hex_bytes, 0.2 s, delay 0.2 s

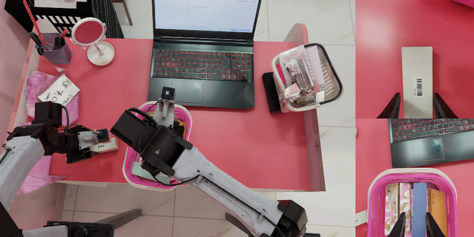R -53 671 176, 2 85 53, 98 8 -17, 28. L -289 810 141, 37 93 8, 20 0 -98, 45. Camera 844, -3 96 28, 100 3 0

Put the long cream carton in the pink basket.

7F39667BE80F80F800A3B8037FD7FB80B807805A65
